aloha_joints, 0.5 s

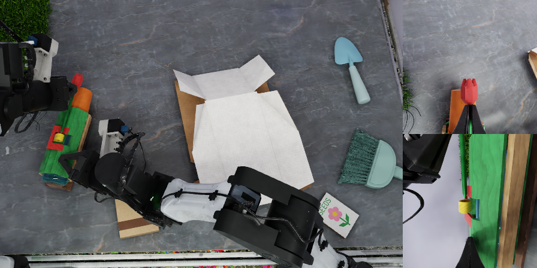R joints 66 125 68 41 2 86, 240 229 81, 42 86 -29, -6 -29 -95, 0. L joints -1 92 56 -19 22 -4, 394 229 93, 53 -39 -75, -19 -92 35, 5. Camera 0 -2 850, 36 -6 -93, -2 -100 5
[-0.026, 1.600, 0.976, -0.327, 0.389, -0.070, 0.05, 1.158, 2.179, 1.179, 0.708, 0.037, 1.507, 0.00]

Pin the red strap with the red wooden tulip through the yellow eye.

[-0.017, 1.561, 0.935, -0.318, 0.394, -0.062, 0.00, 1.158, 2.179, 1.179, 0.708, 0.037, 1.507, 0.00]
